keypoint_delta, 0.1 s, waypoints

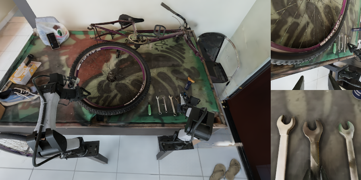R 340 960 473, -3 77 64, 100 0 5, 14. L -303 726 429, 58 72 37, 76 -64 6, 33. Camera 978, -1 84 54, 100 1 0

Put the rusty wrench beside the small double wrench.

R503502505514497505487497503 L499501500505496500499502499
